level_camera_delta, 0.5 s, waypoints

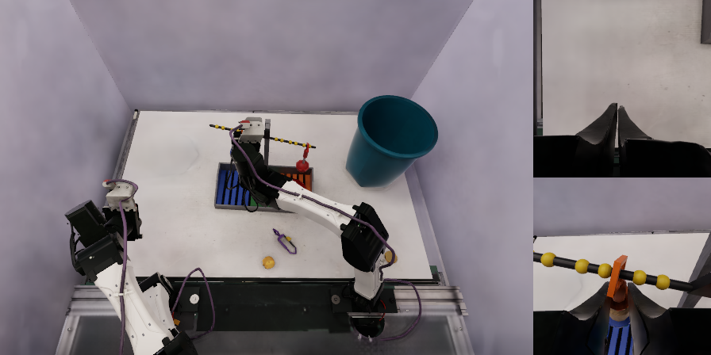R -62 714 540, -16 11 98, 97 17 14, 15. L -346 785 301, 0 65 76, 100 0 0, 0. Camera 987, 2 87 49, 100 -2 0

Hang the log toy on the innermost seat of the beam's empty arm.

R521512495492500494485 L500500500500500500500
